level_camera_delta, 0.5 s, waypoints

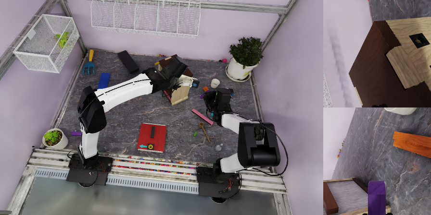R 262 788 536, -14 52 84, 42 80 -43, 13. L 89 645 560, 31 59 74, -21 81 -55, 0. Camera 888, 2 87 50, 100 -2 0

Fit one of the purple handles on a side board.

R445445490540514530487 L498514496499499503500
